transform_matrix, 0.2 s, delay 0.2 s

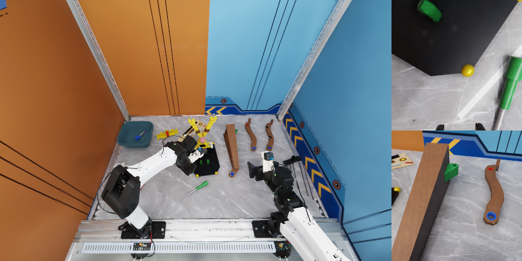R 274 -257 142, 92 16 -34, 18 -98 1, 94. L 258 89 94, 10 -24 -97, -75 -66 8, 25. Camera -129 51 876, 64 1 -76, 0 -100 -1
right matrix: 0.337 0.176 0.925 0.274 0.065 -0.984 0.164 -0.257 0.939 0.005 -0.343 0.142; gripper: 0.094
left matrix: 0.652 -0.751 0.103 0.258 -0.717 -0.656 -0.235 0.089 0.245 0.079 -0.966 0.094; gripper: 0.025

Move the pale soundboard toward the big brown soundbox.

right matrix: 0.338 0.177 0.924 0.274 0.066 -0.984 0.164 -0.257 0.939 0.005 -0.344 0.142
left matrix: 0.674 -0.706 0.218 0.315 -0.626 -0.702 -0.339 0.112 0.392 0.091 -0.915 0.090; gripper: 0.024
